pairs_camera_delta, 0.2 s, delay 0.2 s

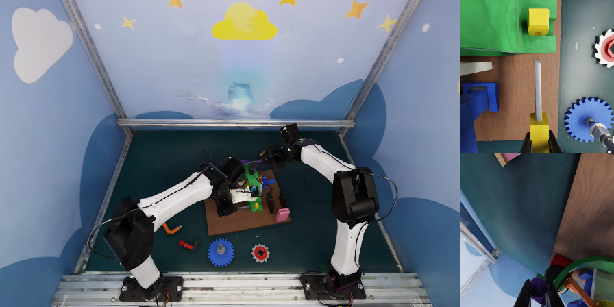R 140 30 967, -59 22 78, 15 98 -16, 14. L 3 201 813, 24 58 78, 19 76 -62, 14. Camera 879, 2 -64 -77

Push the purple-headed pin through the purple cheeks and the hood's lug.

R: position x=-16 y=+1 z=-5 rotation rx=+0.1 ry=-1.6 rz=-0.5 grip=-14 | L: rotation rx=+0.1 ry=+0.0 rz=+0.0 grip=-14
